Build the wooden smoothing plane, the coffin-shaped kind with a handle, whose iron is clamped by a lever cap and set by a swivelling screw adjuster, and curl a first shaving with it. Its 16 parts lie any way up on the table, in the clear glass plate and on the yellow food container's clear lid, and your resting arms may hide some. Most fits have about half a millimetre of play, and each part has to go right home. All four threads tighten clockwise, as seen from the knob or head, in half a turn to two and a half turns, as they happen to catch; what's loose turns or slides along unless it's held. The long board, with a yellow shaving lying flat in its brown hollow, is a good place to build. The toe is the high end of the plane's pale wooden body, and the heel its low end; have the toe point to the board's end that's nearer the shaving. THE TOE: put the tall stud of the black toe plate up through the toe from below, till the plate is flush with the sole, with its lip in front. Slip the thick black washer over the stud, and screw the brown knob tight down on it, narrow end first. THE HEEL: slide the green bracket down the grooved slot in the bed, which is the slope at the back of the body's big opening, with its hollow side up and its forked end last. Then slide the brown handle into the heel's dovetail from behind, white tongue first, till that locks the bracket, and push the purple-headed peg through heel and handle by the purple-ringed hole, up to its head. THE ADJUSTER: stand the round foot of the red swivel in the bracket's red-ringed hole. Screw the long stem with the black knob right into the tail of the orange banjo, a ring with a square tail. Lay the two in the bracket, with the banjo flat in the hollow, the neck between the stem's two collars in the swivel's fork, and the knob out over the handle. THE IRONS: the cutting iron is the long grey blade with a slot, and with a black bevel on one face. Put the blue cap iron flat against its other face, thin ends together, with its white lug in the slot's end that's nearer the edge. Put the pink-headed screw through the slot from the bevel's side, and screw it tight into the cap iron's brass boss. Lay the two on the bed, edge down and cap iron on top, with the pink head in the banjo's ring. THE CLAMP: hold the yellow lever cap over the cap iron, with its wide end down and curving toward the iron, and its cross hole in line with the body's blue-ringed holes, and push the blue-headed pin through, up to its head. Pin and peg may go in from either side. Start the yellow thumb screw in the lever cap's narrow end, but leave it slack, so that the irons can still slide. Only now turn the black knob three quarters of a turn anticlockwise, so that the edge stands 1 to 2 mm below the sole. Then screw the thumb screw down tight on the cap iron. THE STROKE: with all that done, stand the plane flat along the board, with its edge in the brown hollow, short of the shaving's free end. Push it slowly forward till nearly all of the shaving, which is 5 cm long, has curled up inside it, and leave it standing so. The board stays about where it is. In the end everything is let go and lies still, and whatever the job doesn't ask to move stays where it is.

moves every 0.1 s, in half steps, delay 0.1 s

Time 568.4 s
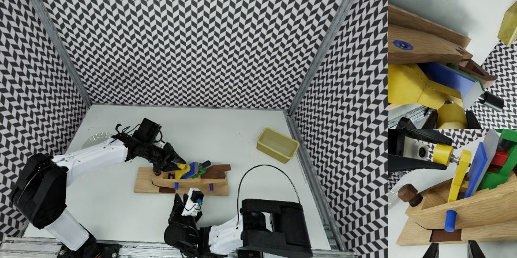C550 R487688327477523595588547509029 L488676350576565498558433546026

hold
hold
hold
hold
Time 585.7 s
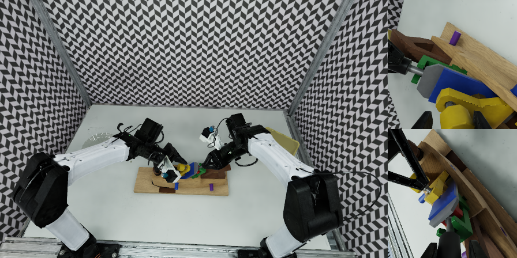C550 R510673350434575503557547567032 L489676349574567498439566457041

R498498498
R498496498
R498496500
R498496500
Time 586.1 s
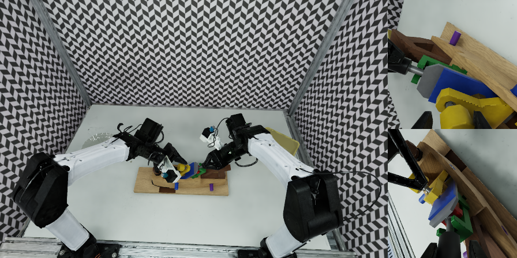C550 R510674349434575503557548567032 L489676349574567498439566457041

R498496500
R498496500
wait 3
R498496502500498500492
R496494504500498500492
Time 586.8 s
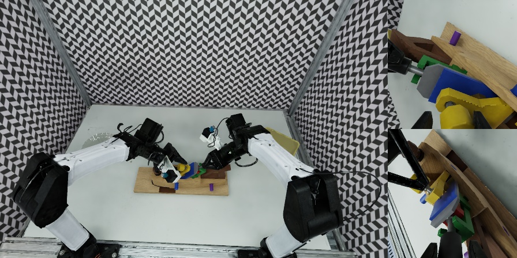C550 R510673349434575502557548567028 L489676349574567498439566457041

R498494504502500500472
R498494506502500500476
R498494506502500500481
R498494506502500500481
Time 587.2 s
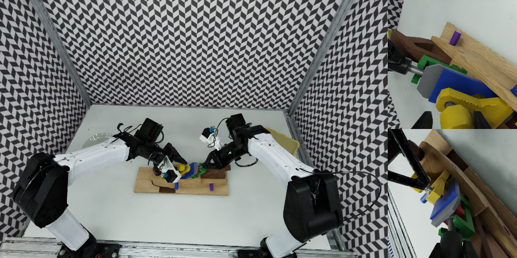C550 R510673349434575502557549567020 L489676349574567498439566457041

R498494506502500500481
R498496506
R498496508
R498496506532466499490
R498498506564430497490
R498498506590400496490
R498498506604386495490
R498498506610378495490
